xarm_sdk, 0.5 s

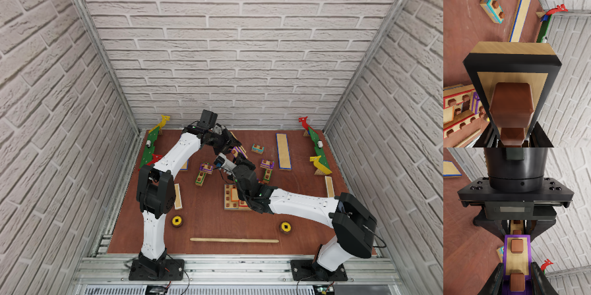R 363 -4 247, 98 9 -20, 21 -53 82, 31. L 436 -2 229, 16 -80 -57, 21 -54 82, 31. Camera -118 65 903, 63 0 -78, 0 -100 0
right.set_servo_cartesian([363.5, -3.8, 247.2, 103.6, -32.7, 87.7])
right.set_gripper_position(283)
left.set_servo_cartesian([435.5, -2.3, 229.3, 125.0, 4.5, 14.7])
left.set_gripper_position(280)

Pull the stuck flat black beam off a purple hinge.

right.set_servo_cartesian([367.7, -5.5, 245.8, 109.9, -29.1, 75.2])
right.set_gripper_position(0)
left.set_servo_cartesian([437.2, -2.2, 227.5, 125.0, 4.5, 15.2])
left.set_gripper_position(0)
